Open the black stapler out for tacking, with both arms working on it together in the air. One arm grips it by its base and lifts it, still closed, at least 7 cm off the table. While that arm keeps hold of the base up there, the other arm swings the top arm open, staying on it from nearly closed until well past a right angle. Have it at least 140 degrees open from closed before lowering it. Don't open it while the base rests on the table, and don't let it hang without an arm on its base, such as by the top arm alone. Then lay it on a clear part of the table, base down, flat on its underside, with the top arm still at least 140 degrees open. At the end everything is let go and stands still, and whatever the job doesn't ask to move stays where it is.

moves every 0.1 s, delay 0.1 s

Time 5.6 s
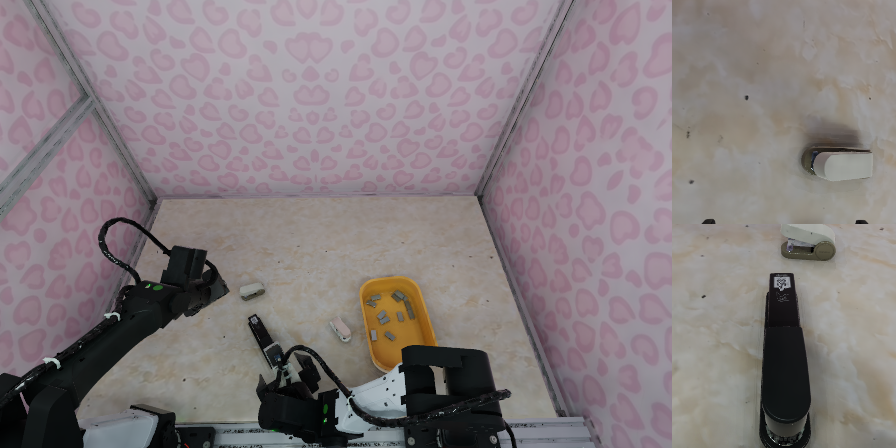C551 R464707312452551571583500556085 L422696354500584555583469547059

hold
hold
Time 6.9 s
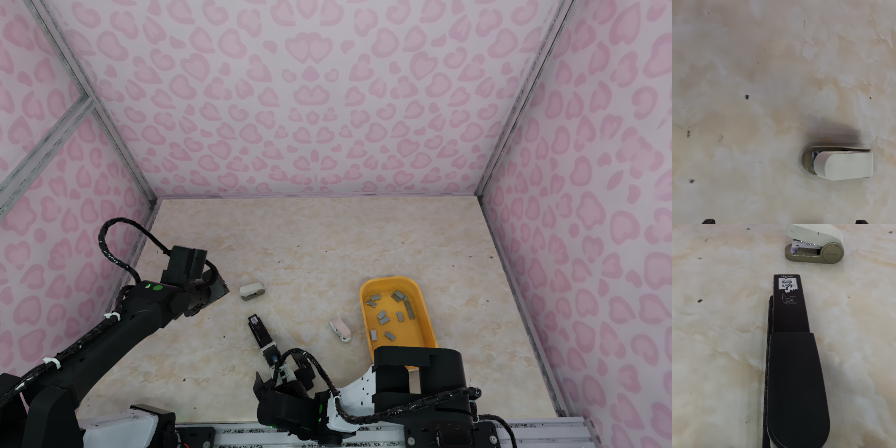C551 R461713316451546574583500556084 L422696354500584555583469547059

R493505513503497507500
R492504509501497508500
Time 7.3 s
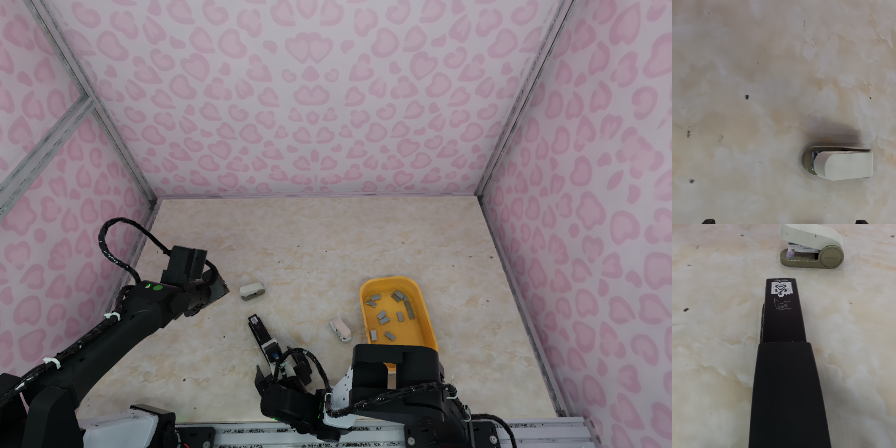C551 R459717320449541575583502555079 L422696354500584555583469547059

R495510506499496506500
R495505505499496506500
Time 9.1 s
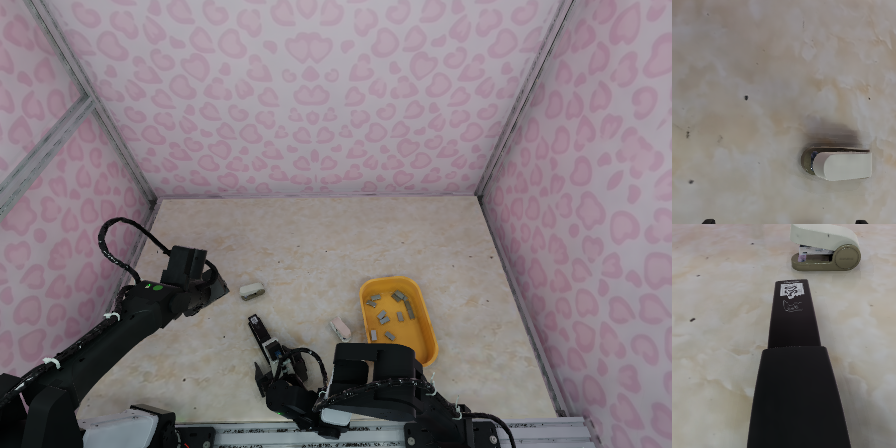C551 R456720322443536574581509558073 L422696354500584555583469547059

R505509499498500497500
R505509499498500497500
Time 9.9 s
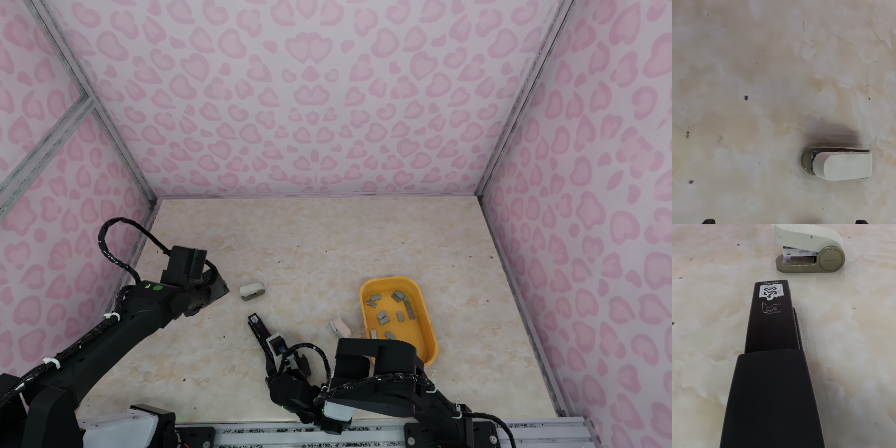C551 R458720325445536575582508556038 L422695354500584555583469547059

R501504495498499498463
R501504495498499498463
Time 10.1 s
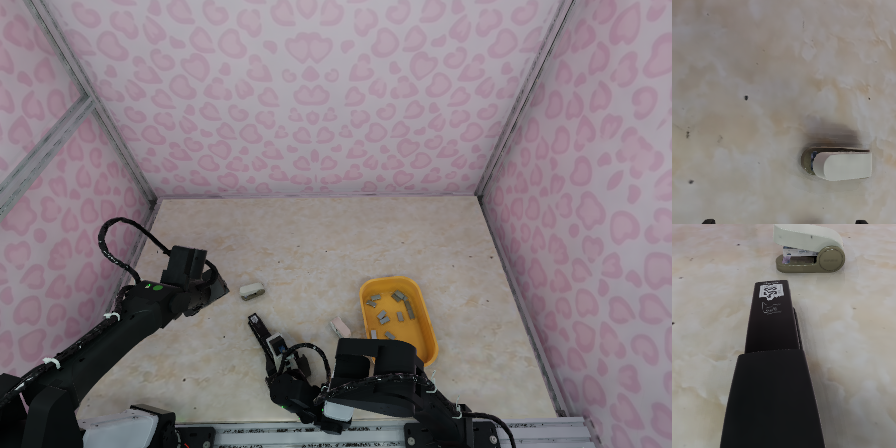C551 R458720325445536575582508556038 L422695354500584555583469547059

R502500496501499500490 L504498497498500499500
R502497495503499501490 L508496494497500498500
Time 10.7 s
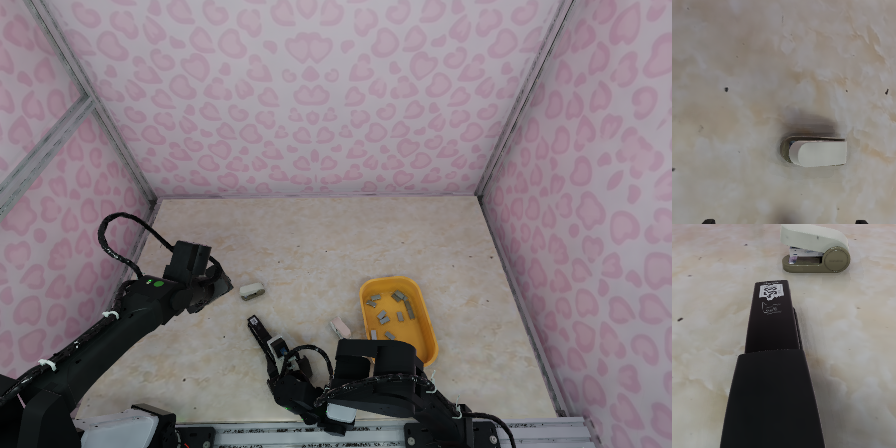C551 R458720324442535574580508559038 L426691354504584554582466546059

R499460502506503500490 L514497476483498495500
R499454503505503498490 L513501475481498495500
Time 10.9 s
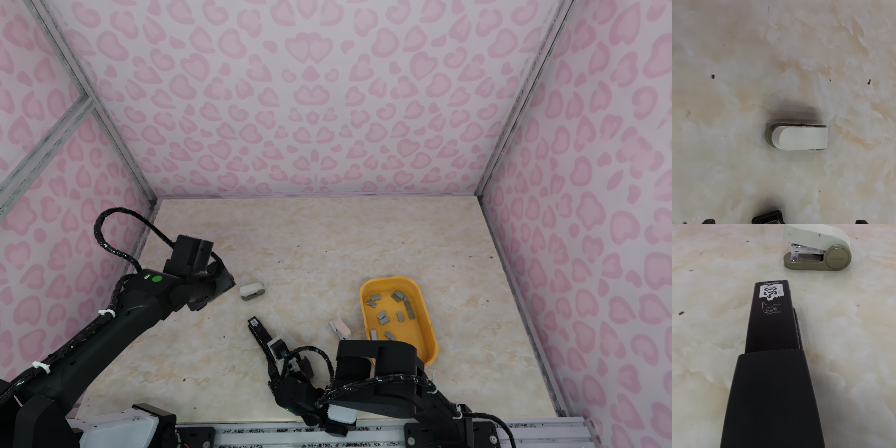C551 R459720323443536573580505560038 L429687353507585552581465547059

R497449504505503497490 L512503474480498496500
R494446505505503497490 L511502474480499496500
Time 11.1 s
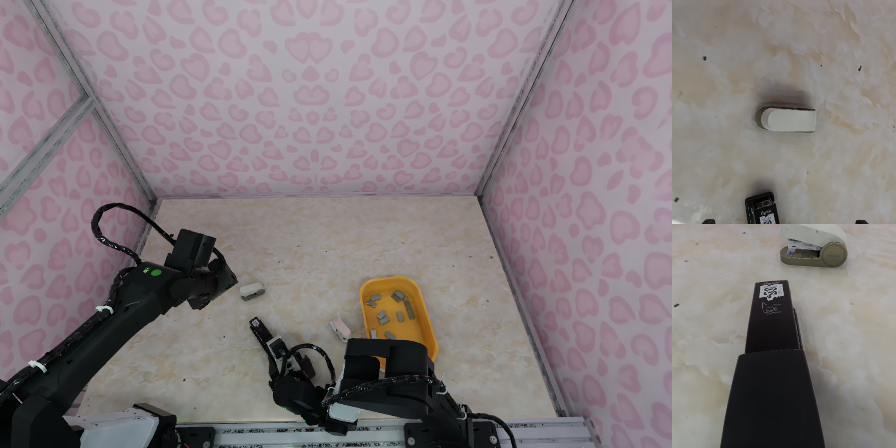C551 R461719323445541573580501560038 L432684352510587548579464549059

R491443507506503497490 L511501474480499496500
R488440508506503498490 L511500475480499496500
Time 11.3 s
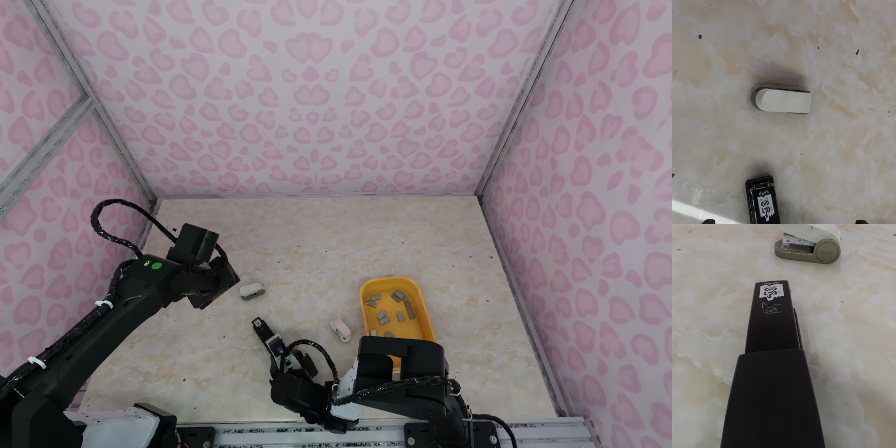C551 R462717323448545572580495560038 L434682350512589543578465551059

R488438508507503498490 L511501475479499496500
R489437509507502497490 L511500474479499496500
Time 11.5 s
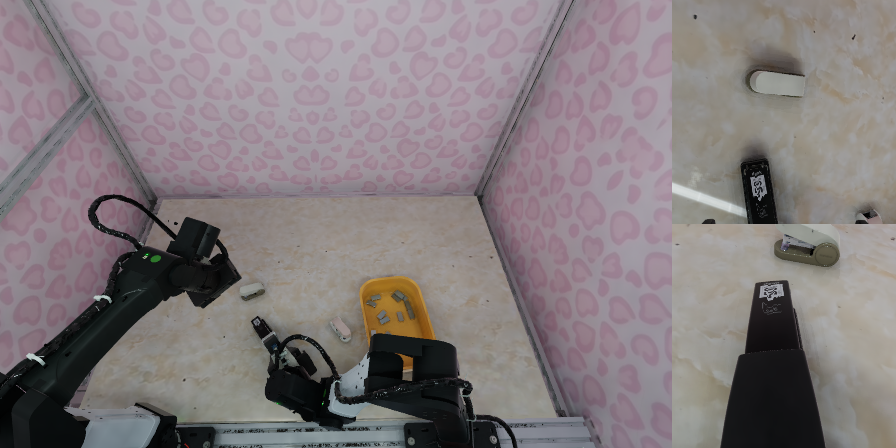C551 R462715323451549572579490560038 L437679348515591539577465553059

R490435509507501496490 L511500473479499496500
R491433510507501495490 L511500472479499496500
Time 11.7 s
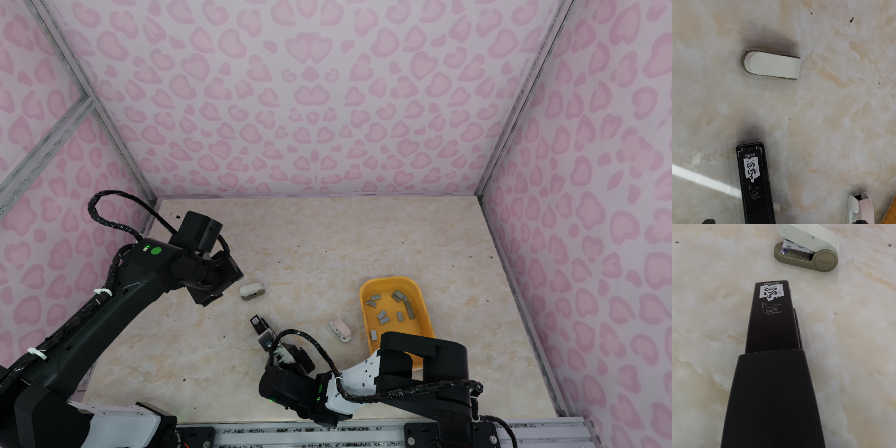C551 R462712323454553571578485561038 L439677347518593534576465555059

R492434510508501498490 L510505474481499497500
R492438509508501501490 L507509476484499498500
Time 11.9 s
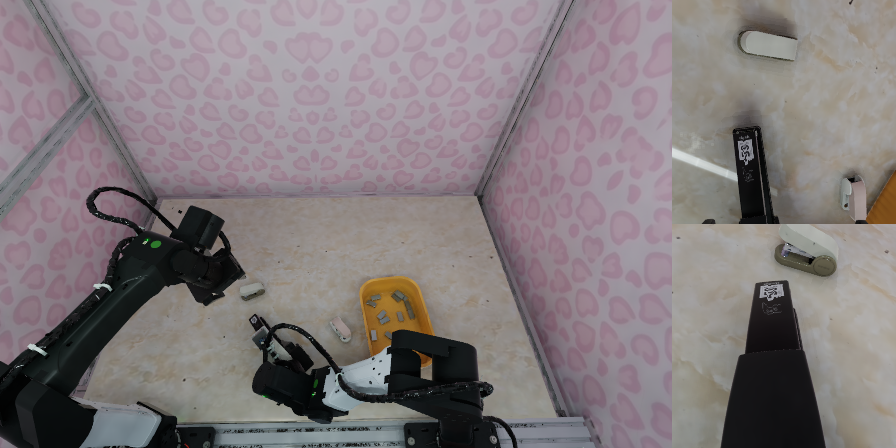C551 R461708323457556570575480562038 L441674345520594529575466557059

R493443509508501503490 L505512478486499500500
R492445509508501505490 L504512481487499500500
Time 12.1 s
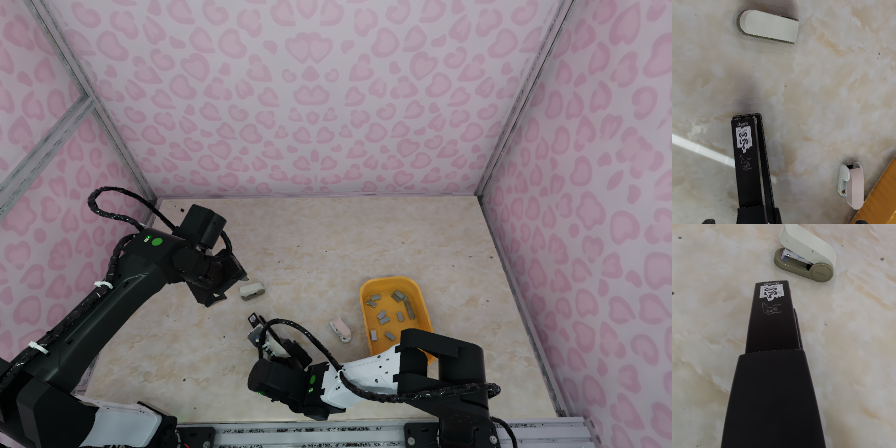C551 R462706323459559570573476563038 L443674343522594525574467558059

R490442510509501507490 L503510484489499500500
R488438511509501509490 L503510485489499500500
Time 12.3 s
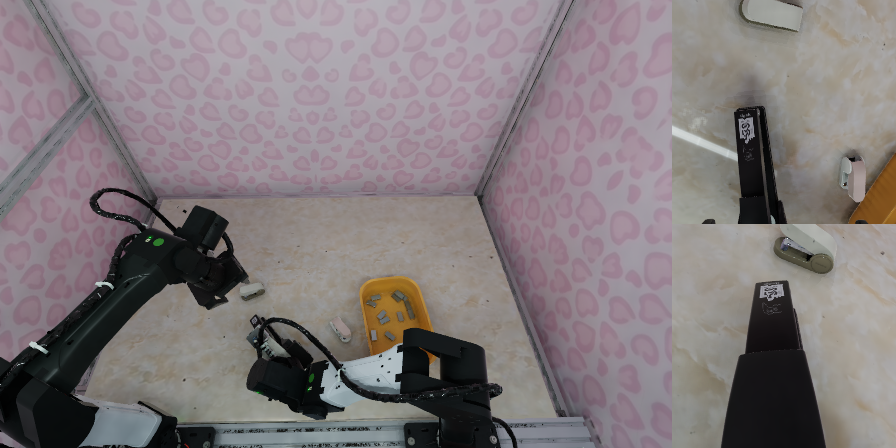C551 R463706323461561569571472565038 L444674342523595523574468559059

R487435512510502510490 L503510485489500501500
R486437512510502512490 L502510487490500501500
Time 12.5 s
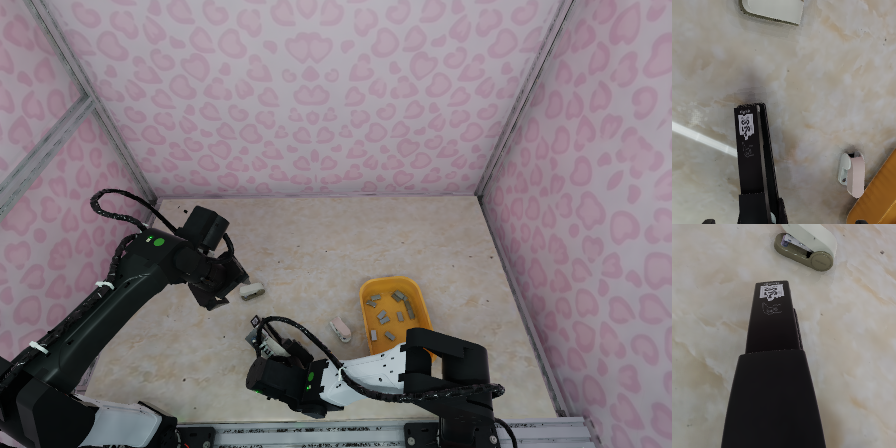C551 R463705323462562568570470565038 L444674341524595522573468560059

R487441512510503513490 L500511488491500501500
R488444512509503513490 L498511489491499502500
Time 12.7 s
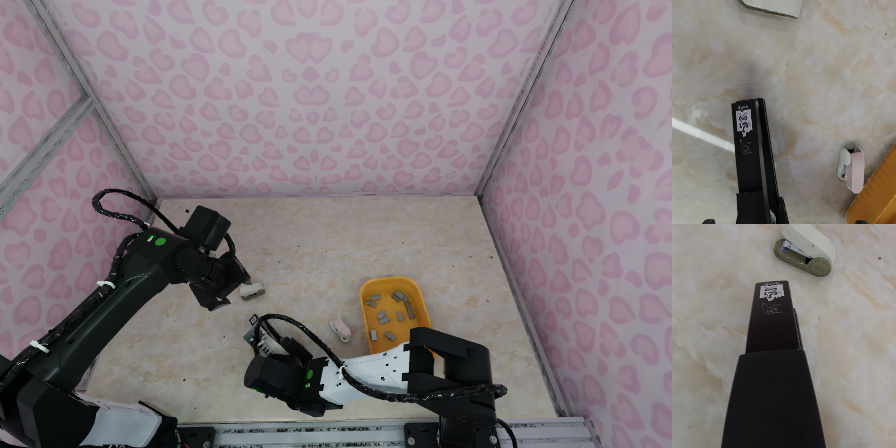C551 R463704323462563568569470566038 L445674341524595521573468560059

R487445512509503514490 L498511490492500502500
R486444512510503515490 L498511490492500502500
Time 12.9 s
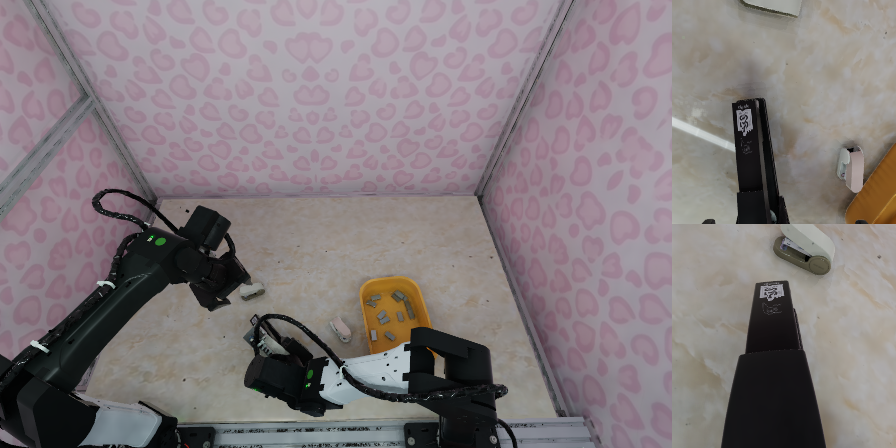C551 R463704323463563568568469566038 L445674340524595521573468560059

R485443512510503515490 L498511490492500502500
R486447511509504515490 L498510491493500502500
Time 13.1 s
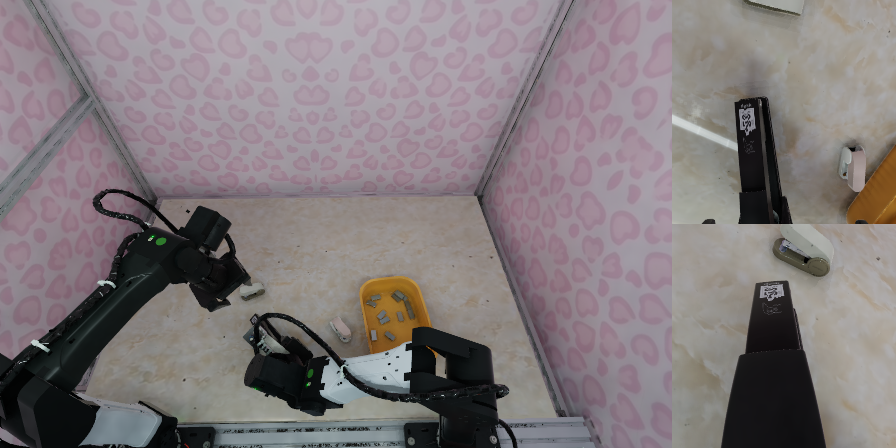C551 R463702323462562568568469566038 L445674340524595519573469561059

R490459510508504512490 L498507493495500501500
R496476508506504507490 L499504495497500501500
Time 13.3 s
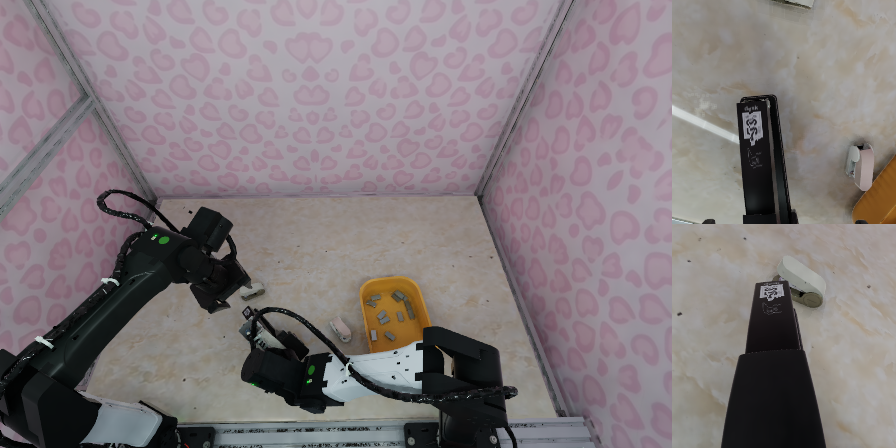C551 R460694324457557570571473565038 L445676339523596516574472561059

R501494504504503502490 L499503497
R502503501 L499502498
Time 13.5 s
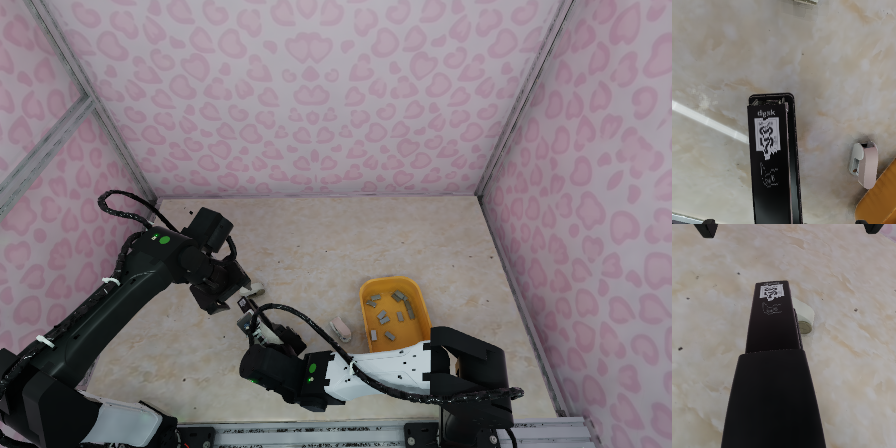C551 R459689325456552573574474563038 L445676338523596515574473562059

R502504500 L500502499
R502506500 L500502500
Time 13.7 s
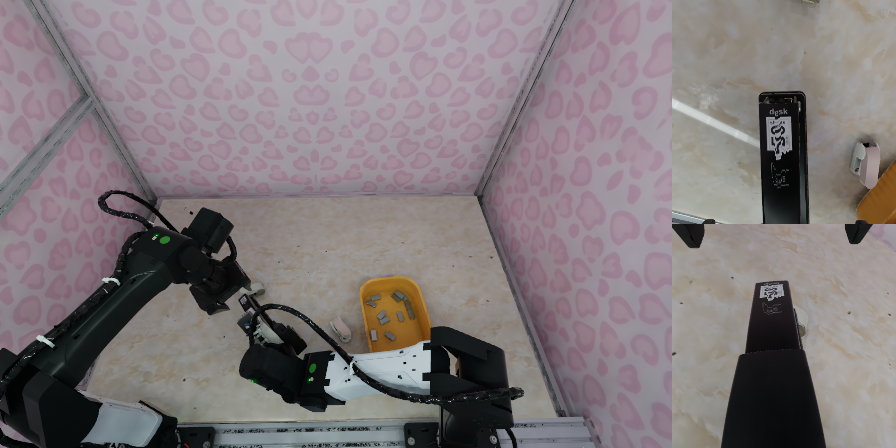C551 R459688326457551575575473561038 L445676338523596514574473562059

R501506499
R501507499
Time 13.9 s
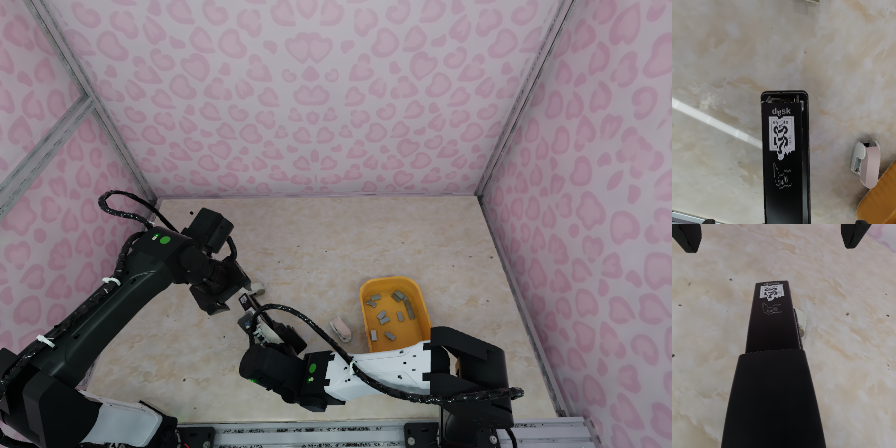C551 R459688326457551575575473561038 L445676338523596514574473562059

R501507499
R501506499
R501507499
R502507499
R502507499
R501506499
R500503499
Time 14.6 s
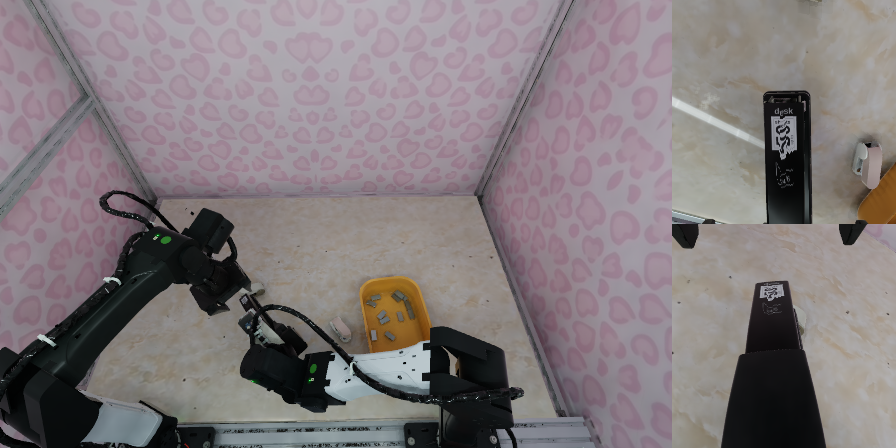C551 R459689326457551575575473561038 L445676338523596514574474562059

R500502499
R500502500
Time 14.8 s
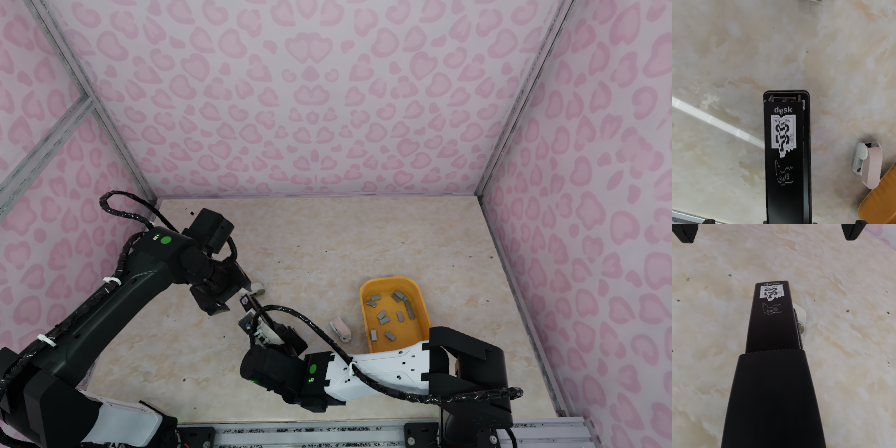C551 R459689326458551575575473561038 L445676338523596514574474562059

R500501500
L500506502502498500500
L501512503504497501500
L502519505506495501500
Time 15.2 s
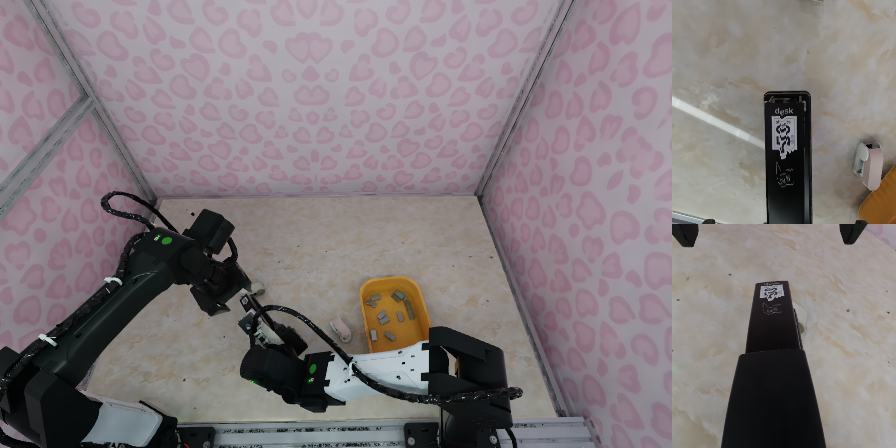C551 R459689326458551575574473561038 L445678337522597513574474563059

L503518508510494501500
L503517512513494500500
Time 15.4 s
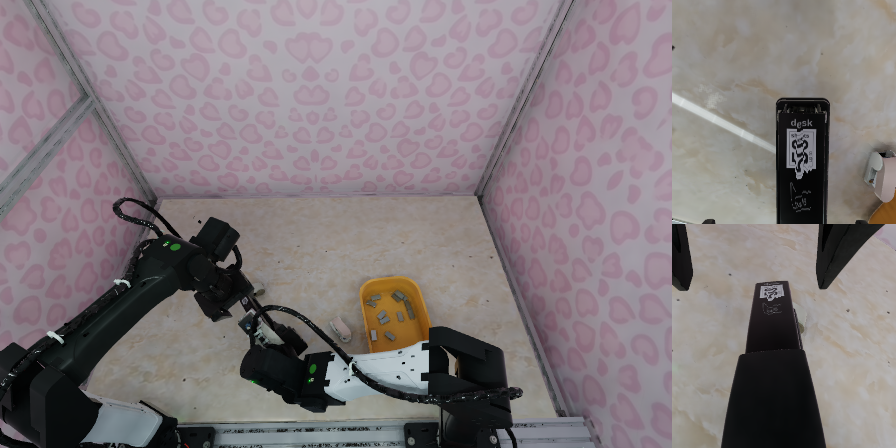C551 R459689326458551575574473561038 L445684336520597513573476564059

L504515515514493500500
L504512518513494499500
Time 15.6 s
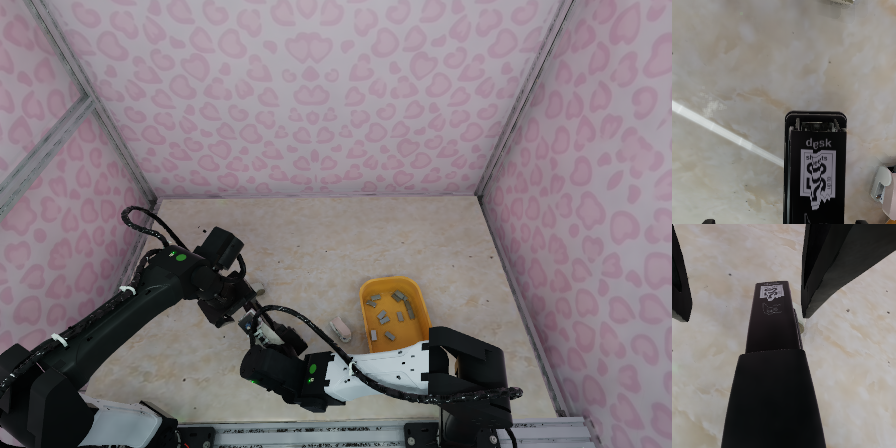C551 R459689326458551575574473561038 L445688336518597516572476565059

L505510518512495499500
L504505517511496499495
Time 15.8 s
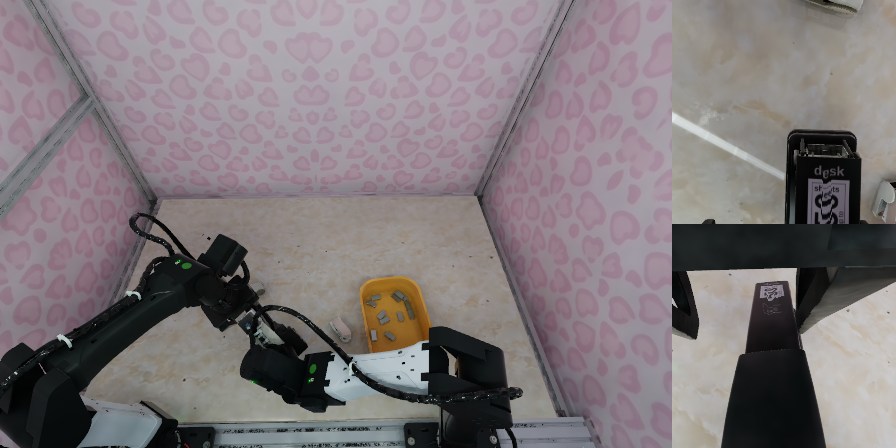C551 R459689326458551575574473561038 L445692337517597520571474566059

L504503515509497499495
L503498512507498498483
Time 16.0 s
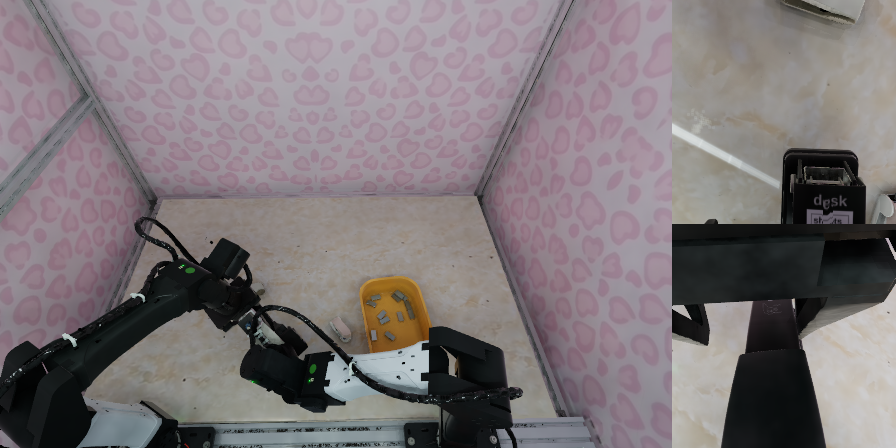C551 R460690326458551575574473561038 L446695339517596523570472566056

L502496510506498499485
L501495507504499499492
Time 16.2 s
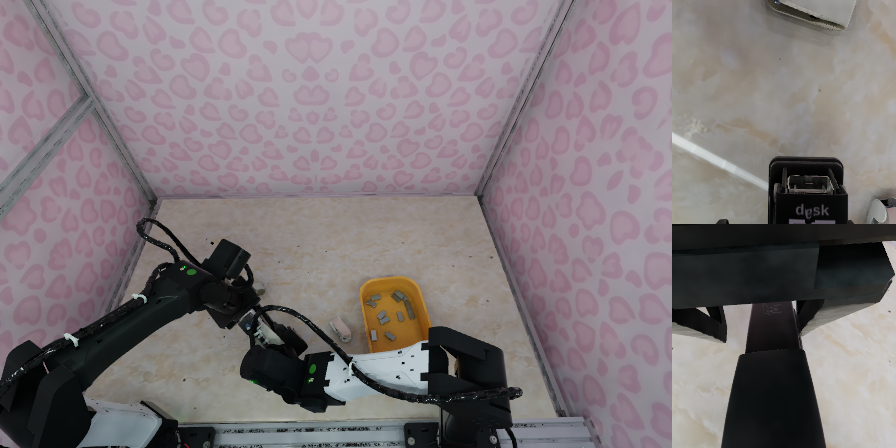C551 R459690326458552574574473561038 L446695340517595525569470565044

L499496504503499500500
L500496504
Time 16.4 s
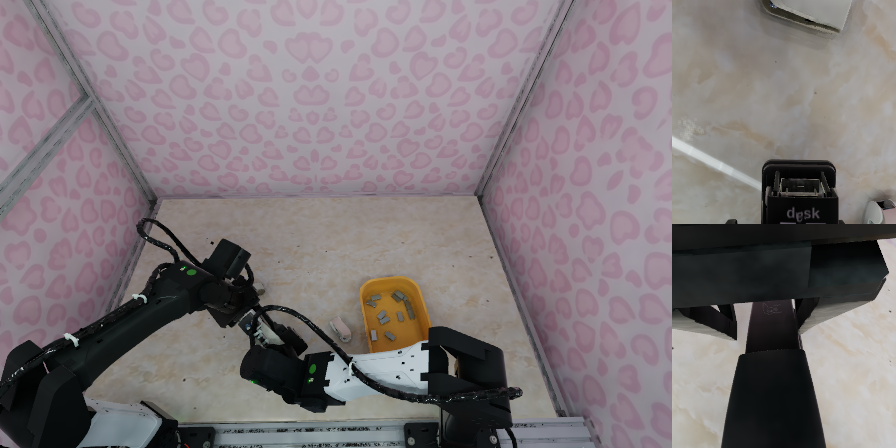C551 R459690326457552574574473561038 L447695341517595526569469566040

L500496504
L500496503502499500460
L500497502502500500460
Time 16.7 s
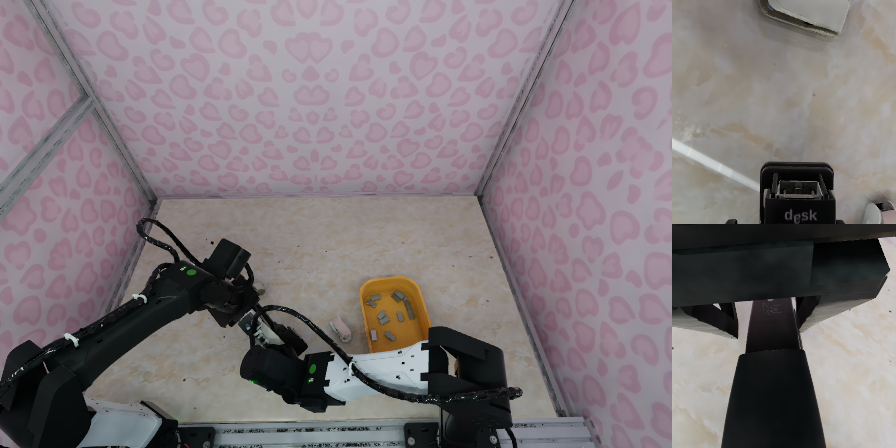C551 R459690326457552574574473562038 L447695341517595527569469565031

L499498500501500500479
L499498500501500500478
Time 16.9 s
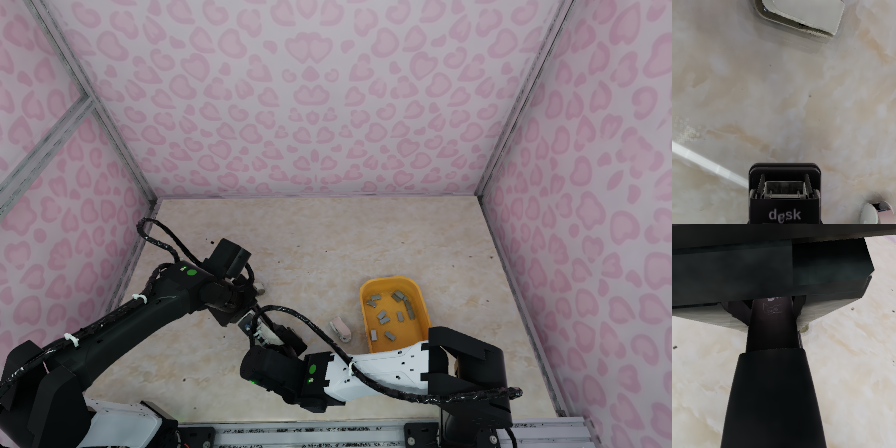C551 R459690326457552574574473562038 L447694341518595527569468565023

L499498501501500500478
R505497501502500500490 L502495500500500498490
R509495502503499501490 L506491500499500496490
R517493502506497502490 L513485500498500493490
R525489502509495502490 L519479500496501490490
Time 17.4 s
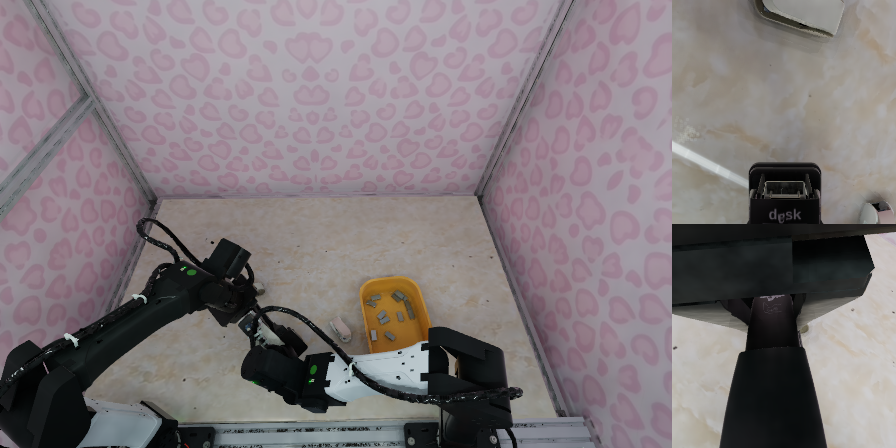C551 R460690326456551574573473562038 L447694341518595527568468565023

R533482504512493503490 L527470500495502486490
R537479506514492503490 L530465501494503484490
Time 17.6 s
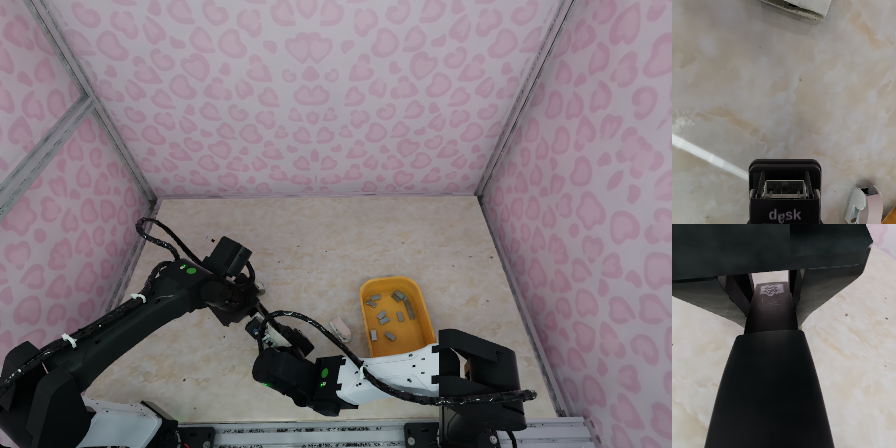C551 R463689325453547575572471563038 L450691341523594525567466566023

R539477506515491504490 L532463500493504482490
R538476506515489505490 L530462498493504482490
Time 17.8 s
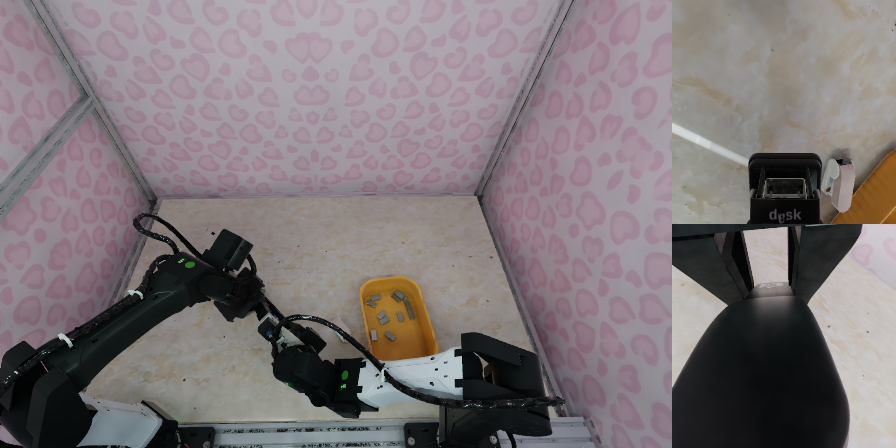C551 R469686326449540576569467564038 L456686340532592522564461566023

R530480504513490505490 L524468498494504485490
R530476503514489507490 L523463495494505484490
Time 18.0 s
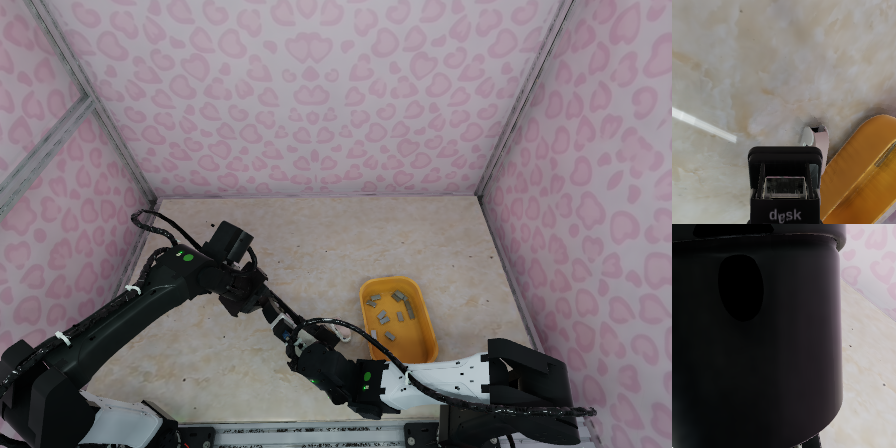C551 R476682327444534576566463565038 L461680340542589519561457567023

R532473503515488508490 L524457493493506482490
R535467502518485509490 L527448488492508479490
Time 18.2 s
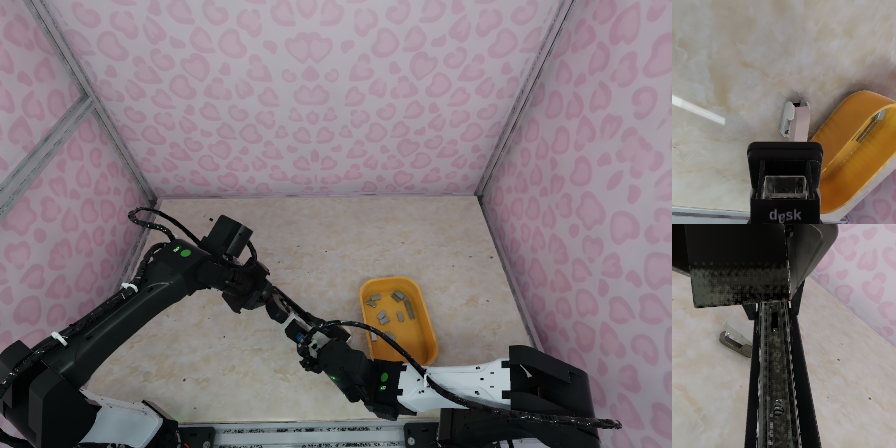C551 R480679328439527575563460566038 L465675339549586515559454567023

R534464500519485509490 L526443484492509478490
R530464498518484509490 L523444479493510479490
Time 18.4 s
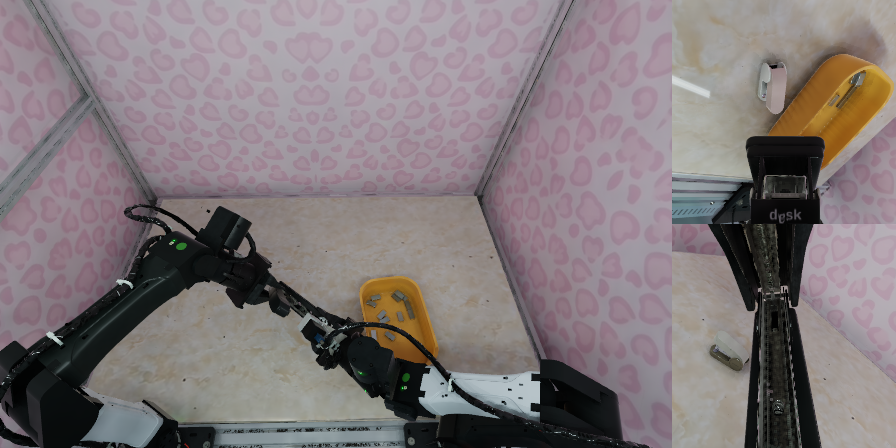C551 R486674328433518572560456567038 L470667337559580511555450567023

R527466496517484509490 L521446476493510480490
R523467494515484509490 L519448473493511481490
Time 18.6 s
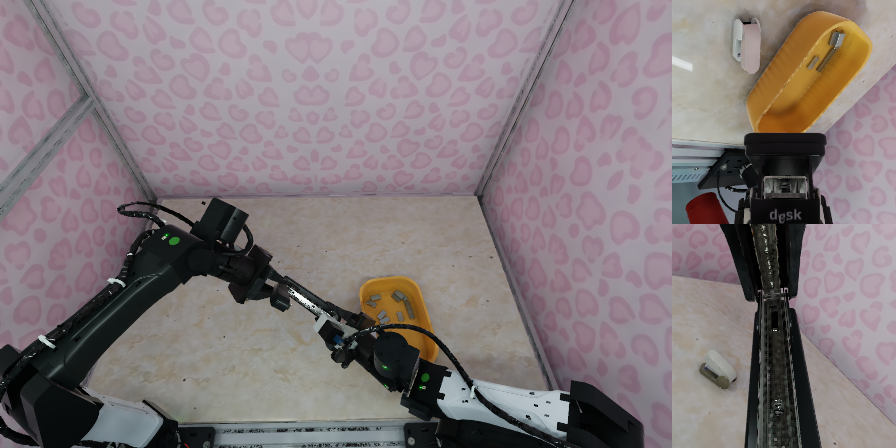C551 R491668329427508568557452567038 L474659335568573506552446566023

R520468491514484509490 L517449469493512481490
R517467488514484510490 L515449466492513481490
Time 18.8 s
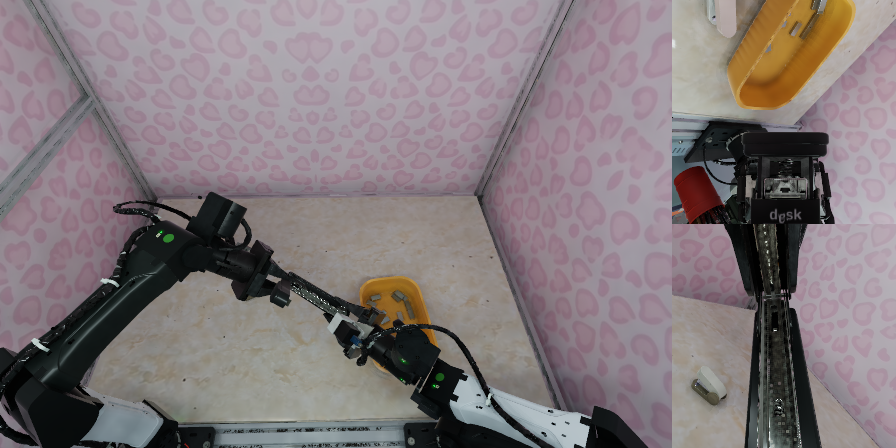C551 R495663329422500563554448567038 L477652333574567502549443565023

R515466486514483510490 L514448462492515480490
R512463482515481512490 L513445457492516479490
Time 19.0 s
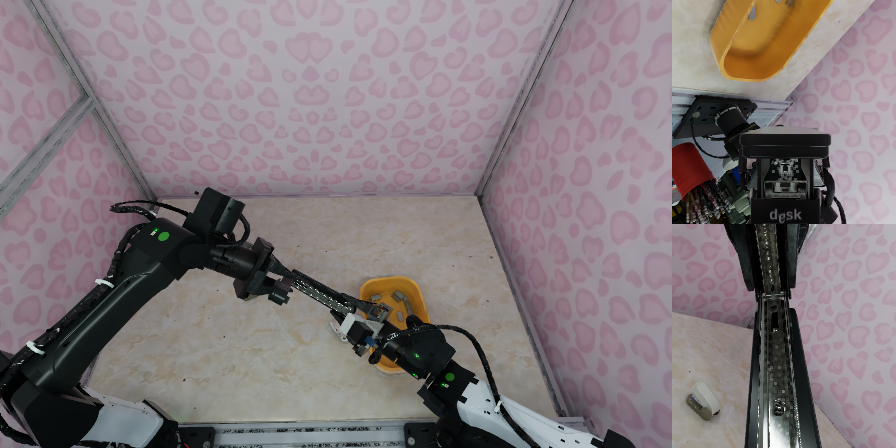C551 R498659328418494557551446567038 L480646330579561498547441565023

R510459478516480513490 L512443453492518477490
R507457471517479514490 L511441445491521476490
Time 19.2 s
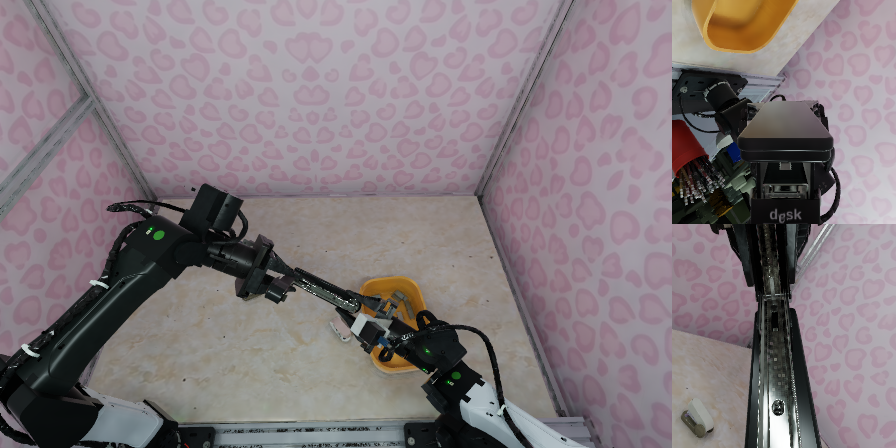C551 R501655328415487551549444567038 L482641327583555493546438564023

R505454466518478515490 L511439440490523475490
R503452461518477517490 L508439437490525475490
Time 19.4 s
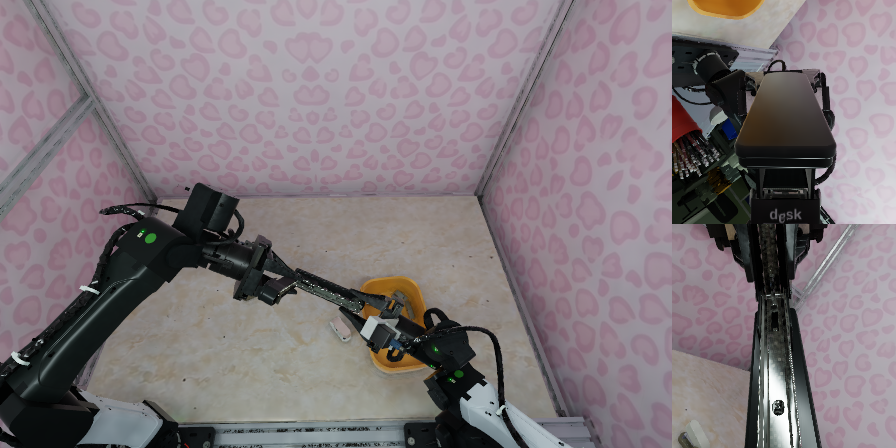C551 R502651325412479543546441566038 L483634322587548488544436563023

R501450457518477518490 L507441436489527475490
R501455459515481516490 L504451445490525478490
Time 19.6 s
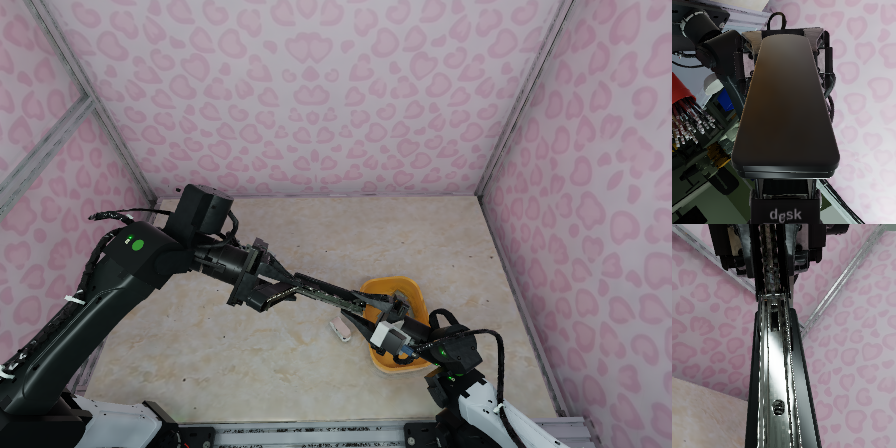C551 R502645321410471533544439566038 L484627314590539480542434562023

R502464465512485513490 L504462456492523482490
R501474473507489510490 L503473467493519486490
